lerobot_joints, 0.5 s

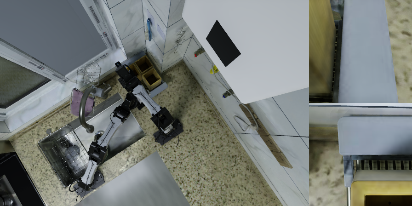R joints 7 100 84 -46 3 5, 430 -266 156, 47 1 -88, 2 -100 0, 7. L joints -62 147 127 -20 22 16, 260 -311 90, 1 -80 -59, -100 -2 0, 40. Camera 64 -240 1510, 9 -6 -99, -54 -84 0
{"right_j1.pos": 6.9, "right_j2.pos": 99.7, "right_j3.pos": 84.2, "right_j4.pos": -46.3, "right_j5.pos": 2.8, "right_j6.pos": 4.7, "right_grip.pos": 8, "left_j1.pos": -61.8, "left_j2.pos": 146.7, "left_j3.pos": 127.1, "left_j4.pos": -19.9, "left_j5.pos": 21.6, "left_j6.pos": 16.2, "left_grip.pos": 43}

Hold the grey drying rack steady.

{"right_j1.pos": 6.7, "right_j2.pos": 100.0, "right_j3.pos": 82.1, "right_j4.pos": -43.6, "right_j5.pos": 2.5, "right_j6.pos": 4.5, "right_grip.pos": 0, "left_j1.pos": -61.8, "left_j2.pos": 146.7, "left_j3.pos": 127.1, "left_j4.pos": -20.0, "left_j5.pos": 21.6, "left_j6.pos": 16.2, "left_grip.pos": 0}
